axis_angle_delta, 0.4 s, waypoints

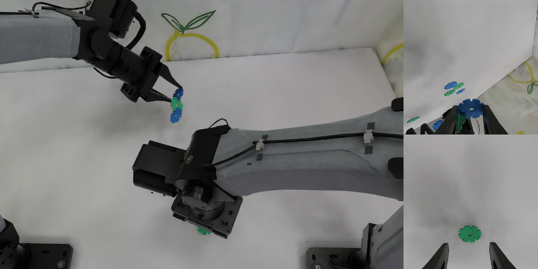R 83 -32 36, -1 -1 -100, -37 -93 1, 50. L 331 41 83, 0 -70 -72, 70 -51 50, 31. Camera -68 -29 640, 47 1 -88, 1 -100 -1

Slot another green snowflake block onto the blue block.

right position: -0.8 0.3 -1.9; rotation: -0.47 -0.29 -0.83 0.5; gripper: 5.0
left position: 0.0 -0.1 0.2; rotation: -0.76 -0.41 0.50 0.2; gripper: 2.1
